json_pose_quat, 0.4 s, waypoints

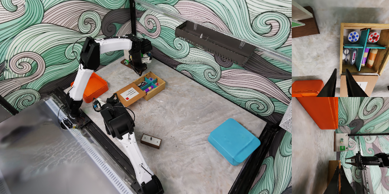R 237 219 68, 76 65 -1, 2 -1 100, 4. L 444 220 110, 10 -1 -100, -6 -100 0, 23. Camera -96 -360 821, 46 44 -77, 69 -72 0
{"right": {"position": [0.237, 0.219, 0.068], "rotation": [0.287, 0.301, 0.644, 0.643], "gripper": 0.004}, "left": {"position": [0.444, 0.220, 0.110], "rotation": [0.002, 0.998, -0.032, 0.048], "gripper": 0.023}}

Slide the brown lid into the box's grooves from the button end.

{"right": {"position": [0.238, 0.219, 0.056], "rotation": [0.290, 0.297, 0.643, 0.643], "gripper": 0.000}, "left": {"position": [0.444, 0.221, 0.110], "rotation": [0.004, 0.998, -0.031, 0.047], "gripper": 0.024}}
